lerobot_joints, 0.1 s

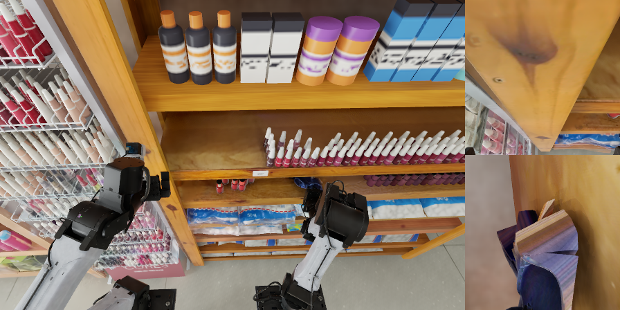R joints -29 111 23 67 -18 83, 377 -376 33, 92 -15 -35, -34 7 -94, 13. L joints -23 52 64 -49 -19 -14, 274 176 294, 82 2 -57, 2 -100 -1, 95. Camera -98 -46 836, 63 -2 -78, -3 -100 0
{"right_j1.pos": -28.7, "right_j2.pos": 111.5, "right_j3.pos": 22.8, "right_j4.pos": 67.1, "right_j5.pos": -18.2, "right_j6.pos": 83.2, "right_grip.pos": 14, "left_j1.pos": -22.6, "left_j2.pos": 52.3, "left_j3.pos": 64.0, "left_j4.pos": -49.0, "left_j5.pos": -19.2, "left_j6.pos": -13.9, "left_grip.pos": 100}

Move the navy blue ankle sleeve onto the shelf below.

{"right_j1.pos": -28.8, "right_j2.pos": 111.5, "right_j3.pos": 22.8, "right_j4.pos": 67.2, "right_j5.pos": -18.0, "right_j6.pos": 83.4, "right_grip.pos": 0, "left_j1.pos": -22.6, "left_j2.pos": 52.3, "left_j3.pos": 64.0, "left_j4.pos": -49.0, "left_j5.pos": -19.2, "left_j6.pos": -13.9, "left_grip.pos": 100}
